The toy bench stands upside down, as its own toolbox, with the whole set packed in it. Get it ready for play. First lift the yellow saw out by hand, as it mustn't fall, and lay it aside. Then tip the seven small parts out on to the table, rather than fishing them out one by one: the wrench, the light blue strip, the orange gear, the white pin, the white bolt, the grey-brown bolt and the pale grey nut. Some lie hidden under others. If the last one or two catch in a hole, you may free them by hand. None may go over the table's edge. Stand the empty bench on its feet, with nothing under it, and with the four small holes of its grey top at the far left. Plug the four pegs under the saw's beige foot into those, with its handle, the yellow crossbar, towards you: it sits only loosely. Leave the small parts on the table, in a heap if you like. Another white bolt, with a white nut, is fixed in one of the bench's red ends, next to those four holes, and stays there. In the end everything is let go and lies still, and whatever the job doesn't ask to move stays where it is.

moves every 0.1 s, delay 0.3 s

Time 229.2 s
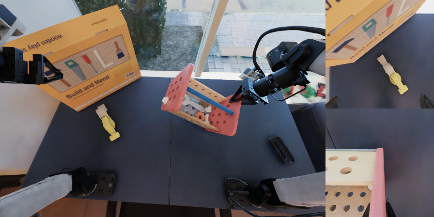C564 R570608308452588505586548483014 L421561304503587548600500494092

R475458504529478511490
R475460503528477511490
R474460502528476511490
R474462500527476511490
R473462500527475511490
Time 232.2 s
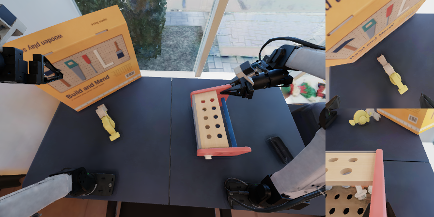C564 R559604319409542500500500600014 L421561304503587548600500494092

R497502498496502503490
R497502498496502503490
R497502497495501503490
R497502497495501503490
R498502498496501503490
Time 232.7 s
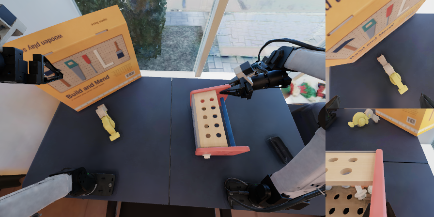C564 R559605319408540501501500600014 L421561304503587548600500494092

R498501497496501502490
R498501497496501501490
R499501497497501500490
R499500497497501500490
R499500498497501500490
R500500498497500499490
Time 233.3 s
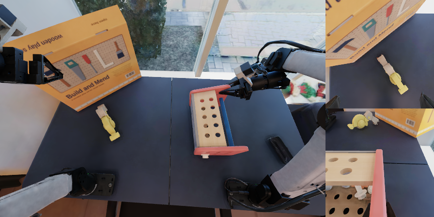C564 R558605319407538502502500600014 L421561304503587548600500494092

R500499498497500499490
R500499499498500499540
R501499500499500499540
R502499502504499497529
R503497504508497496500
R506495504509496490500
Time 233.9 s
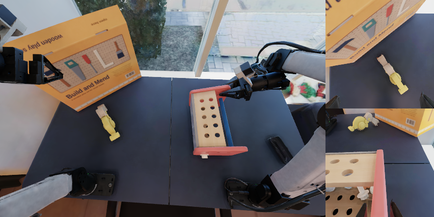C564 R558605318407538501504507600052 L421561304503587548600500494092

R509492505510496486500
R510487506511496480500
R511481508514495475500
R509476509516495473500
R509475510516495472500
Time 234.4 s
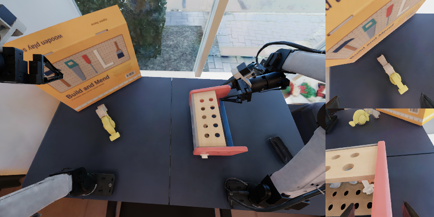C564 R560608317413549496505516599055 L421561304503587548600500494092

R507478510514495471500
R507481511513495471500
R506482511513495471500
R506481511513495471500
R505480511513495471500
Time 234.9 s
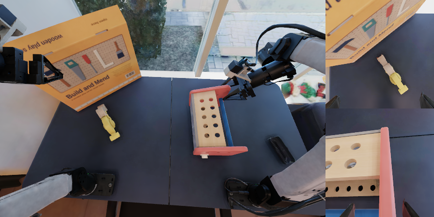C564 R561606316432573493505514599055 L421561304503587548600500494092

R505479512513494472500
R506479511513494472500
R506479511512494472500
R506481511512494472500
R506483513511494473500
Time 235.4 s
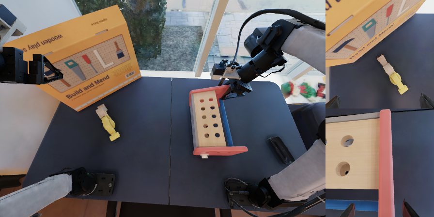C564 R559605316465593491506512599055 L421561304503587548600500494092

R506488513510494473500
R506491514508494473500
R506497514507494472500
R507499515506494472500
R508499515507494475500
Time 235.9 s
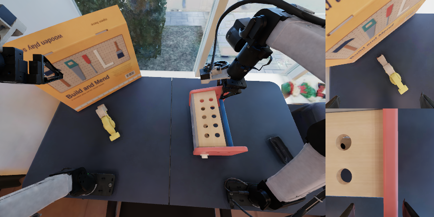C564 R558604316498600492506508600055 L421561304503587548600500494092

R509498515507494478500
R509496515507494483500
R505495514506494487500
R502495514505493490500
R500494513504493493500
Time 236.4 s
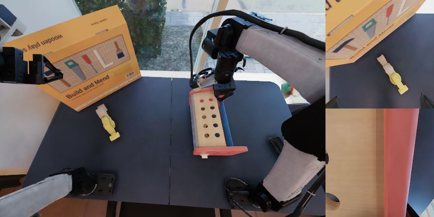C564 R560607316527596492508506600055 L421561304503587548600500494092

R498494513504493497500
R497494512504493500500
R496494512503492501500
R496494511503492501500
R496494512503492501500
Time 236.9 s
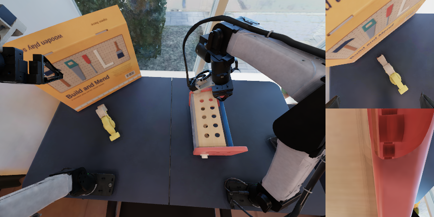C564 R562607316535593493509504600055 L421561304503587548600500494092

R496494509502492501460
R498495507501493501460
R500497505500495500467
R500499501499497500485
R500499501500498500487
